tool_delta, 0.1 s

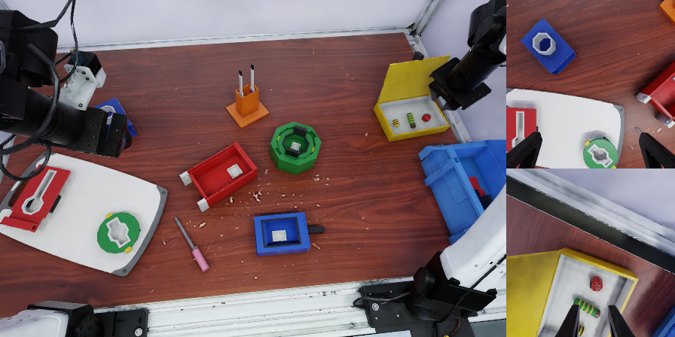R 447 542 447, 17 96 20, 52 9 -85, 25. L -265 430 275, 4 92 38, 99 3 -17, 95. Camera 617, 0 90 44, 100 0 0

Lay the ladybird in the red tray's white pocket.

R499500504498500500501 L500500500500500500501
